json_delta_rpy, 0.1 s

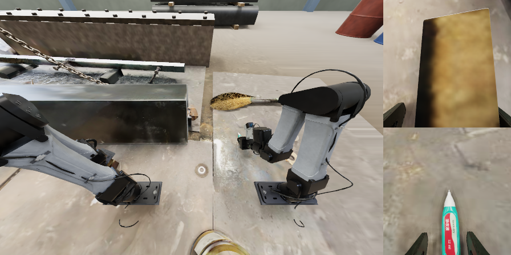R 294 -246 20, 71 6 -71, 8 -100 0, 46. L 132 556 34, 14 58 -80, 97 -26 -2, 92. Camera -47 69 602, 60 0 -80, 0 -100 0

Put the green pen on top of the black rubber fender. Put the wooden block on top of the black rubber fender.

{"right": {"position": {"x": 0.2, "y": 0.1, "z": -2.4}, "grip": 0.49}, "left": {"position": {"x": 0.2, "y": 0.2, "z": -1.0}, "rotation": {"roll": -0.2, "pitch": 0.3, "yaw": -0.1}}}
